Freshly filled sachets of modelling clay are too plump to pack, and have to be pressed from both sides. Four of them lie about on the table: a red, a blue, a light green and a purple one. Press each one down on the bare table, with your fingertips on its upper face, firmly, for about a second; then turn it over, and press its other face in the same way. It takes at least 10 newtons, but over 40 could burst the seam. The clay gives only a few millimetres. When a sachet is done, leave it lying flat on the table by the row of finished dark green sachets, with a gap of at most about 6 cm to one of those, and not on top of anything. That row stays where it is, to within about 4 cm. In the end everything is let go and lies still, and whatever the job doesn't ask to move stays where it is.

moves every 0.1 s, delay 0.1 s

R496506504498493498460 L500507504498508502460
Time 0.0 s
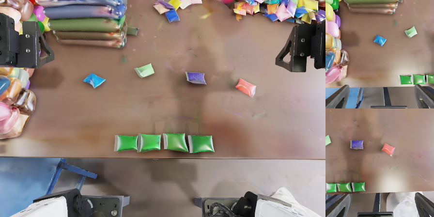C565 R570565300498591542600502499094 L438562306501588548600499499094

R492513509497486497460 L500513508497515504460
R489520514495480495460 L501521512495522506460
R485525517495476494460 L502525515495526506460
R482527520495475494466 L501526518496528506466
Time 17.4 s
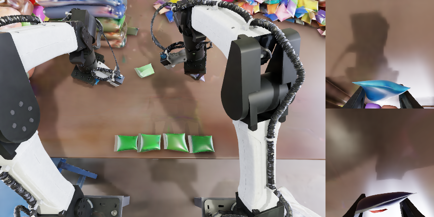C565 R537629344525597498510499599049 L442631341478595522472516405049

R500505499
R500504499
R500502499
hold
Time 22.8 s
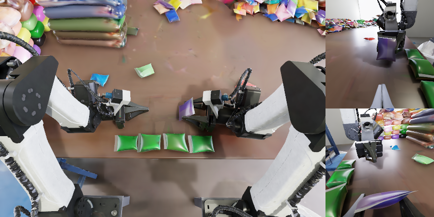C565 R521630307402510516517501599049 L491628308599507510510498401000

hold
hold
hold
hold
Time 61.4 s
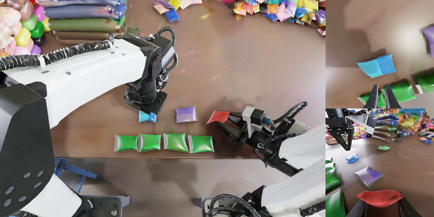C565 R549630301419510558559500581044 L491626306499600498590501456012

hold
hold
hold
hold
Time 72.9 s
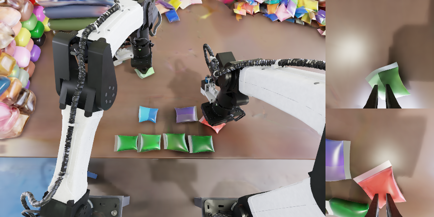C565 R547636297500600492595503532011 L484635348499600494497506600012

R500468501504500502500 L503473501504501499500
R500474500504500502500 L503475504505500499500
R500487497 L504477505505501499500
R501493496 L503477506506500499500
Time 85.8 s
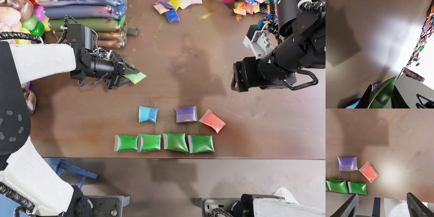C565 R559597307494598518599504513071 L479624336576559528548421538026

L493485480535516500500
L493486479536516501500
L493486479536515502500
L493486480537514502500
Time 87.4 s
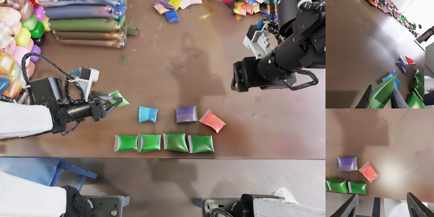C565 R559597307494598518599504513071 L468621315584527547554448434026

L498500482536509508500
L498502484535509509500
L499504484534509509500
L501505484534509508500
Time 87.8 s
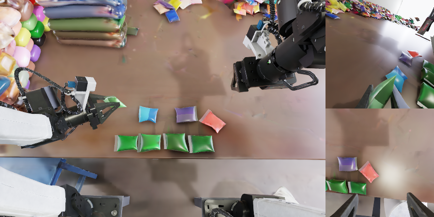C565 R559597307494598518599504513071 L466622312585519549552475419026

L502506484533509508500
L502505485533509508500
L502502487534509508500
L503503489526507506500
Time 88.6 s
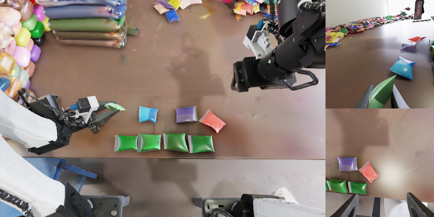C565 R559597307494598518599504513071 L466625310588510546544515412026

L503508490503502499500
L502503491503502499500
L502501491503502499500
L502500491
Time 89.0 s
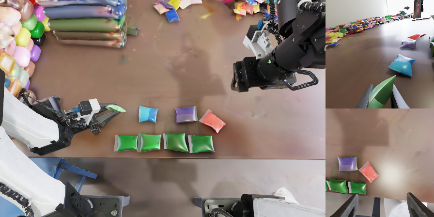C565 R559597307494598518599504513071 L466627309589510545544517412025

L502500491
L502500492
L502501492
L503502493
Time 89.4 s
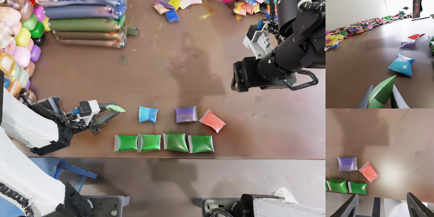C565 R559597307494598518599504513071 L466627309589508545543519412025

L503502494
L502502496
hold
hold
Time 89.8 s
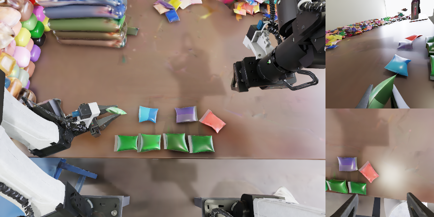C565 R559597307494598518599504513071 L467627307589508544542517411025

hold
L500500500500499500540
L500500500500499500540
L500500501499499500540
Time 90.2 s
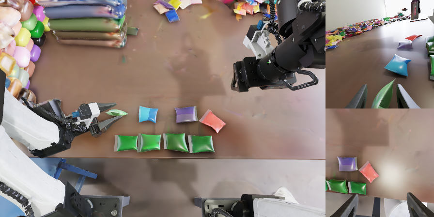C565 R559597307494598518599504513071 L467628307589507544543517411064

L499499503500500500527
L499499502500500500518
L499499502500500500505
L499499502
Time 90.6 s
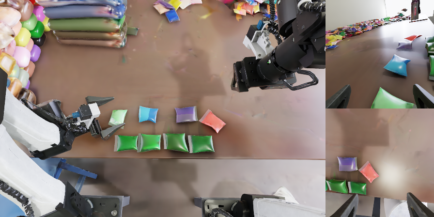C565 R559597307494598518599504513071 L467627307589507544543517411091

L499499502
L499500502
L498496502493495502500
L498493501486491504500
L497491501480487506500
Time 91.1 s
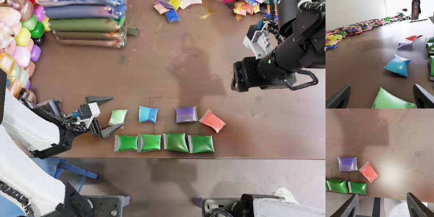C565 R559597307494598518599504513071 L466626308588509546544515412091

L498494498475486507500
L499503495470485506500
L500509493467485506500
L501512492466486507500
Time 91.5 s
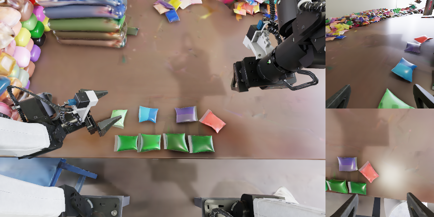C565 R559597307494598518599504513071 L465620309580524554555505417091

L499512492466487509500
L497510495467488511500
L496508495469488513500
L496509493469489514500
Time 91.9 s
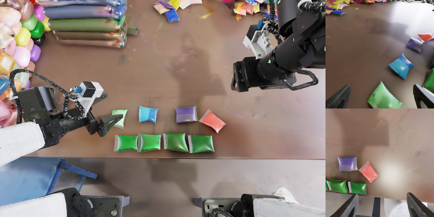C565 R559597307494598518599504513071 L465620309572546552564488424091

L495509491470490515500
L494509492471491517500
L493508491472492518500
L493507490474494520500
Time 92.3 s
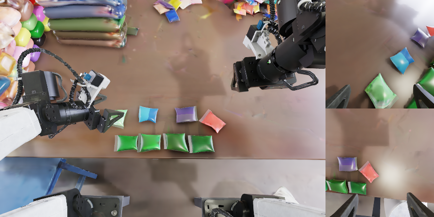C565 R559597307494598518599504513071 L465621309561567542571478433091

L491508490475495521500
L491510489475496523500
L490512488475496524500
L490511487477497526500
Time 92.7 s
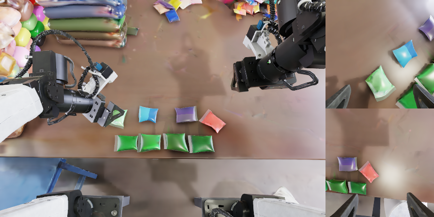C565 R559597307494598518599504513071 L465622309546584528576479439091

L488510488478498527500
L487509488480499528500
L486509489482500529500
L485507488484501530500
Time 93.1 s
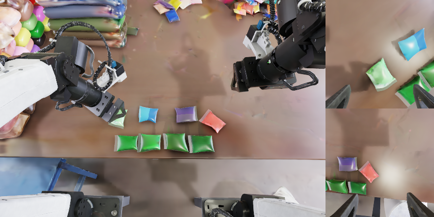C565 R559597307494598518599504513071 L465624308526596511580486441091

L485506489485502531500
L485504491489501524500
L485502492493500517500
L486500492496500512500
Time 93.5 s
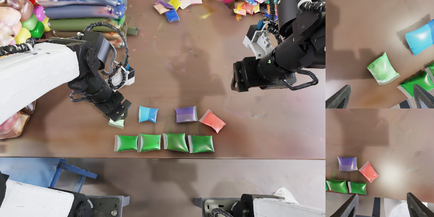C565 R559597307494598518599504513071 L464625307507600501580495440091

L489499494497500509500
L492499496498501507500
L493499497498501506500
L495499498499501505500
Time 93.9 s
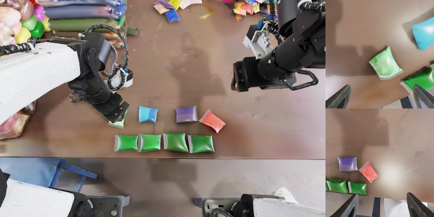C565 R559597307494598518599504513071 L462625306503600499581497441091

L497499499499501504500
hold
hold
hold
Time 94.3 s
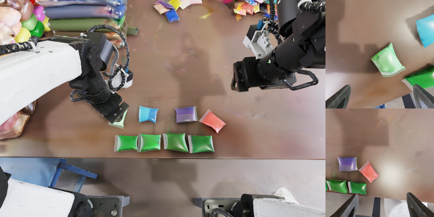C565 R559597307494598518599504513071 L461625306499600498580500440091

hold
hold
hold
L503504499500500499460
L506507499500500499460
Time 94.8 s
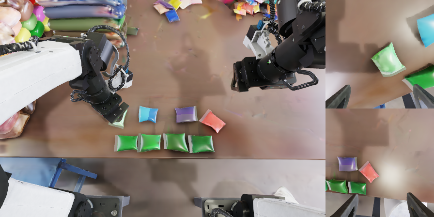C565 R559597307494598518599504513071 L461625306499600498580500440072

L508510498500500499460
L509513498501500499460
L508515498501499499469
L507518497501499499489
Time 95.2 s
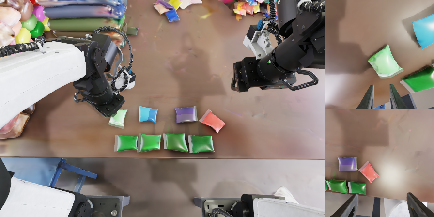C565 R559597307494598518599504513071 L463626305499600498580500440012

L505521498
L503522499
L502522500
L502521500
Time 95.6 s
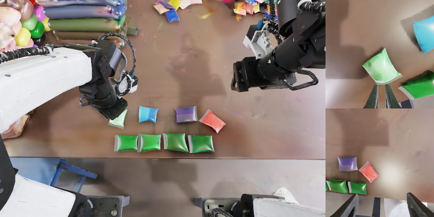C565 R559597307494598518599504513071 L464631304498600497580499440012

L502519500
L501518499
L501517497500500499500
L500517495
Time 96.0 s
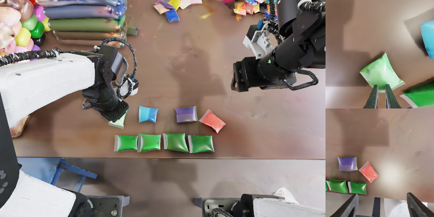C565 R559597307494598518599504513071 L464634304498600497580500440012

L500520492498500500500
L499523489496500500500
L498528485494500500500
L497533480492500501500
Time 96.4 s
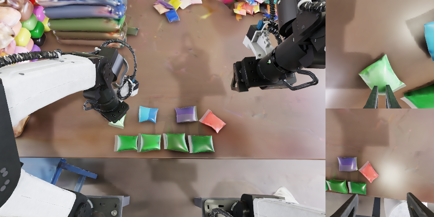C565 R559597307494598518599504513071 L464635304498600497580500440012

L497533480492500501500
L497532480492500501500
L497532480493500501500
L497532480493500501500
L497532481493500501500
L497531482493500500500
L497531482493500500500
L497531482493500500500
L497531482493500500500
L497531482493500500500
L499523487495500500500
L500515493498500499500
L500506495499500499500
L501497500501500498500
L502482501
L502468501
L502470500
L501477499
L500487495
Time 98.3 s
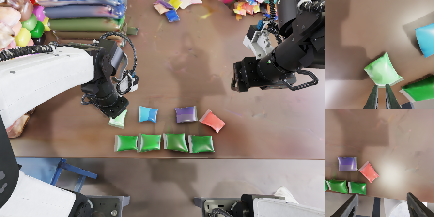C565 R559597307494598518599504513071 L465629306498600498580500440012

L500492495
L501492498
L501493499
L501493500503500498500
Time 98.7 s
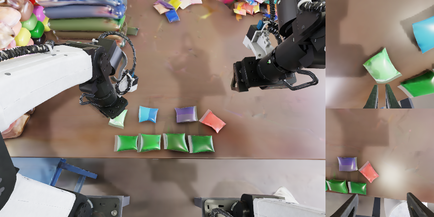C565 R559597307494598518599504513071 L464628305498600497580500440012

L501495500
hold
L501502498
L500504497
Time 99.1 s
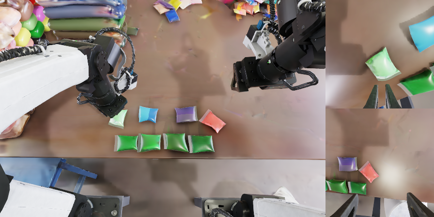C565 R559597307494598518599504513071 L464626305499600500580501440012

L500503498
L500503498
L501503498
L501503498
L500502499
hold
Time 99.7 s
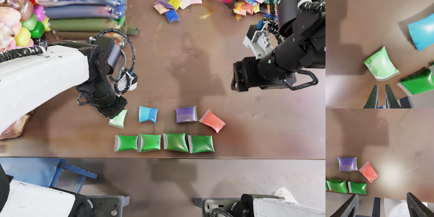C565 R559597307494598518599504513071 L464627304499600498580500440012

hold
hold
L494485506504497499540
L488469511507494498540
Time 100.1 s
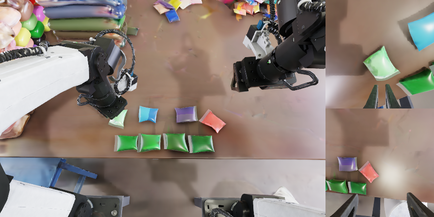C565 R559597307494598518599504513071 L464627304499600498580500440031

L483454515510492497540
L480443518512491496521
L480440519513491496511
L481442515511491496500
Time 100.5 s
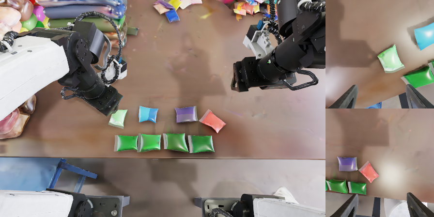C565 R559597307494598518599504513071 L459613310502599511586504449071

L481444513510492496500
L481445512510492496500
L488460508507494497500
L494475503504497499500
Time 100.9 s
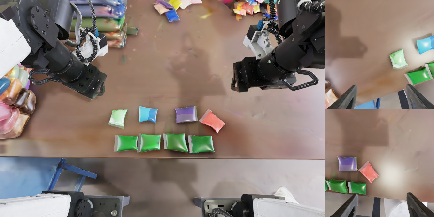C565 R559597307494598518599504513071 L452598314505597522591505458071

L499488500
L499491500
L500491503
L500490504
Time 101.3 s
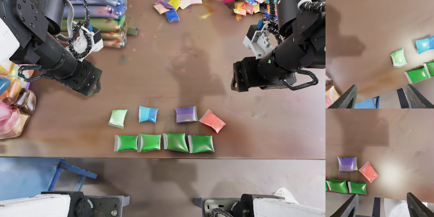C565 R559597307494598518599504513071 L452597313505598521591505458071

L500491504
L500493503
L500497501
hold
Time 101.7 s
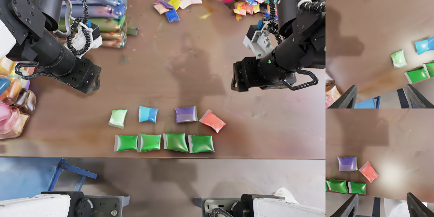C565 R559597307494598518599504513071 L452596314505597522591505458071

hold
hold
hold
hold
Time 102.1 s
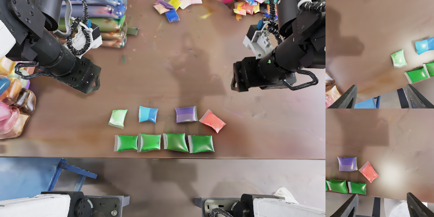C565 R559597307494598518599504513071 L452595314505597522591505458071

hold
hold
hold
hold
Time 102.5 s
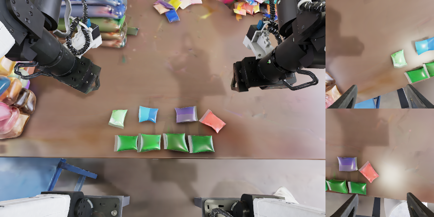C565 R559597307494598518599504513071 L452595314505597523591505458071

hold
hold
hold
hold
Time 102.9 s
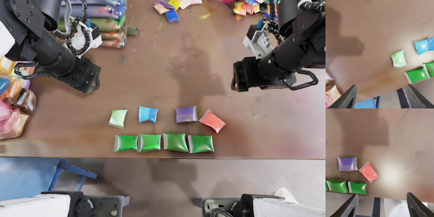C565 R559597307494598518599504513071 L452595314505597523591505458071

done
